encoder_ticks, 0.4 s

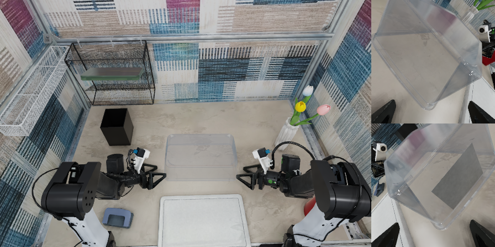R joints -8 95 21 28 -64 -8, 286 -191 52, 41 85 -33, 63 -53 -57, 90. L joints -2 100 23 39 59 0, 302 150 52, 37 -87 -33, -67 -49 55, 90. Camera -117 30 872, 63 0 -77, -2 -100 -2
1958,3134,2282,2370,1321,1961,90,2025,3188,2315,2487,2715,2043,90

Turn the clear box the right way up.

1955,3142,2293,2395,1310,1950,91,2025,3194,2310,2527,2725,2042,91
